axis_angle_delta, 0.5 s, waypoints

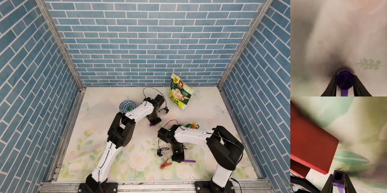R 146 -139 17, -24 -24 -94, 97 -13 -21, 19. L 391 -8 15, 7 -13 -99, -87 -49 1, 28. Camera -112 71 916, 63 -2 -77, -2 -100 1

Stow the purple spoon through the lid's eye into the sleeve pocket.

right position: 0.8 1.5 8.9; rotation: 0.78 -0.20 -0.59 16.1; gripper: 0.6
left position: -0.4 0.3 3.1; rotation: 0.54 0.84 0.00 0.9; gripper: 1.8
